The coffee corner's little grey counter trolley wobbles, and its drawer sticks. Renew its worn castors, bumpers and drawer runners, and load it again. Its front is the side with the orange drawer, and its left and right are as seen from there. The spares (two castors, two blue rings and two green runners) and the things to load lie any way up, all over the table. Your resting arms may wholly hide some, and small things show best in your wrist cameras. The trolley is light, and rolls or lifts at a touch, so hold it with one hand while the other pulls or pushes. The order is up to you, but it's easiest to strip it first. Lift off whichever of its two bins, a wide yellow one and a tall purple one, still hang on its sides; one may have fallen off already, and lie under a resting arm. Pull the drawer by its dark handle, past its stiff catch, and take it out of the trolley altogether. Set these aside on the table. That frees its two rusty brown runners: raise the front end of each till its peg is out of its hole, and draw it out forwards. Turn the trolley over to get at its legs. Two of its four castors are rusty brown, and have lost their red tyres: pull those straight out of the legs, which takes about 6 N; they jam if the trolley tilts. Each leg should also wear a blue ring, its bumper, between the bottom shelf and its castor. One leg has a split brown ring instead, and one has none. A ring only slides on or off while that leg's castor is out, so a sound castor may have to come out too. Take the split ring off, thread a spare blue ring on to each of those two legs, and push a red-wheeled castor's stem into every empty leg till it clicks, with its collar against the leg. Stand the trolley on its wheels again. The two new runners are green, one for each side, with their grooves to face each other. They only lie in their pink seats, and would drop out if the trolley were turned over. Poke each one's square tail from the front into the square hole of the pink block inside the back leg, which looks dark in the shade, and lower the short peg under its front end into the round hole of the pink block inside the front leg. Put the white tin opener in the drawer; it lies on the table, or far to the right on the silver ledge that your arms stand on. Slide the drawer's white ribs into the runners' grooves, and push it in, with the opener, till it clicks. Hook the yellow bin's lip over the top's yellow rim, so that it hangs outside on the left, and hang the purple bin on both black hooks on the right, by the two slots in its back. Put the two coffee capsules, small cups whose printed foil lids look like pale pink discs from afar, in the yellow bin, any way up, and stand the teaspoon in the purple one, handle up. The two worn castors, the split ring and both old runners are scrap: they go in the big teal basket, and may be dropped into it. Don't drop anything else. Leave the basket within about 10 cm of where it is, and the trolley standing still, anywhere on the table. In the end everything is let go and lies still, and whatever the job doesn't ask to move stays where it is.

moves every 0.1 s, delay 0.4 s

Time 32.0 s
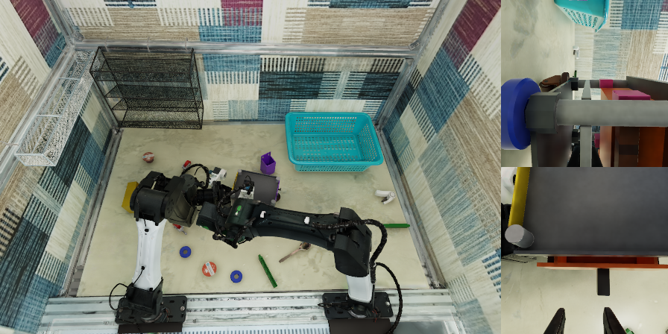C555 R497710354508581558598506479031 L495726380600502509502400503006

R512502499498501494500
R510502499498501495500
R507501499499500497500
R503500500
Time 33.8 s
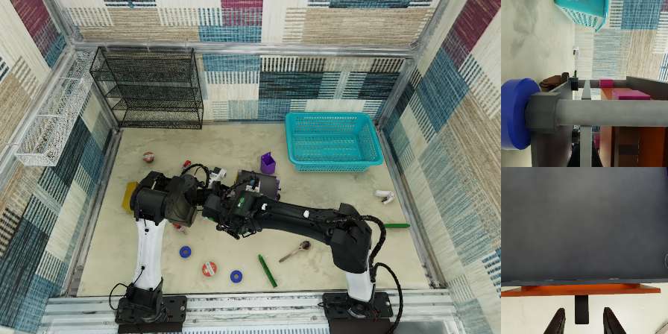C555 R502714358514583554597499476031 L495726380600502509502400503006

R499508501
R498506500
R499505500
R499505499
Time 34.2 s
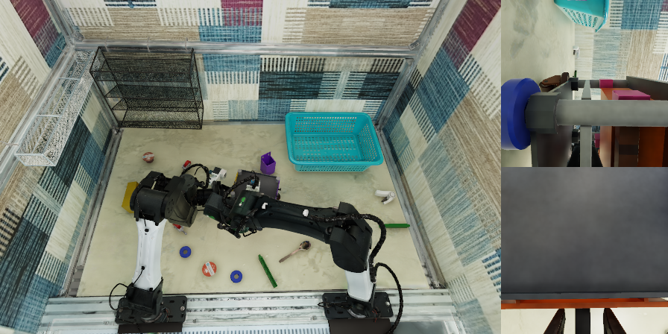C555 R503715359514583554597499476031 L495726380600502509502400503006

R500505499
R500505499
R500503499
hold
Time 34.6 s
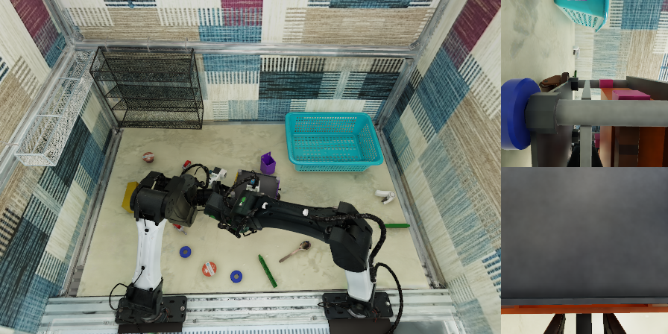C555 R502716360513583555597500477031 L495726380600502509502400503006

hold
hold
R500500500499500500469
R500500500499500500469
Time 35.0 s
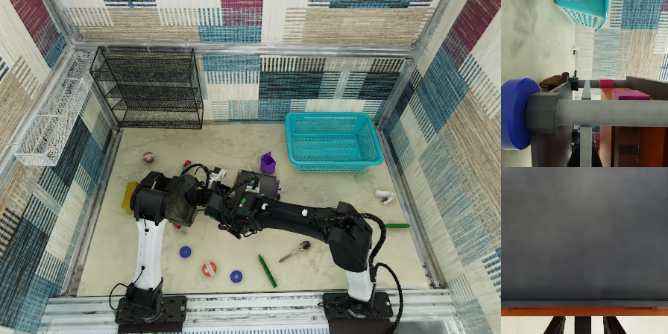C555 R502717360513583554597500478031 L495726380600502509502400503006

R500499500499500500489
R500499500500500500490
R500499500500500500490
R500499500500500500490
